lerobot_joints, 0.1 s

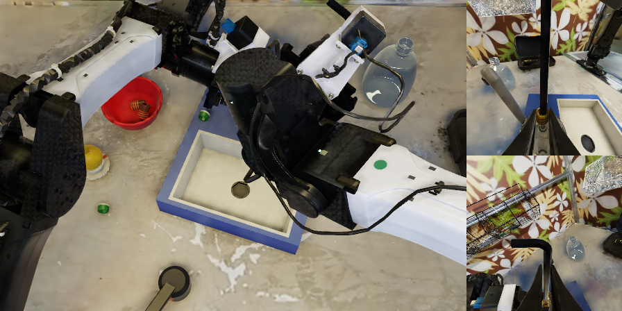R joints 47 93 68 -2 72 49, 384 -116 274, 89 -43 -14, -45 -80 -39, 11. L joints -24 144 124 -47 75 66, 416 -59 134, -32 -92 -24, -95 33 1, 18. Camera 4 0 696, 48 0 -88, 0 -100 0
{"right_j1.pos": 47.3, "right_j2.pos": 92.7, "right_j3.pos": 68.3, "right_j4.pos": -1.9, "right_j5.pos": 71.7, "right_j6.pos": 48.6, "right_grip.pos": 12, "left_j1.pos": -24.3, "left_j2.pos": 143.9, "left_j3.pos": 123.8, "left_j4.pos": -46.7, "left_j5.pos": 75.3, "left_j6.pos": 66.4, "left_grip.pos": 19}

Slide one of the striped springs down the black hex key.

{"right_j1.pos": 47.3, "right_j2.pos": 92.8, "right_j3.pos": 67.9, "right_j4.pos": -1.2, "right_j5.pos": 71.4, "right_j6.pos": 48.3, "right_grip.pos": 0, "left_j1.pos": -24.3, "left_j2.pos": 143.9, "left_j3.pos": 123.8, "left_j4.pos": -46.7, "left_j5.pos": 75.3, "left_j6.pos": 66.4, "left_grip.pos": 17}
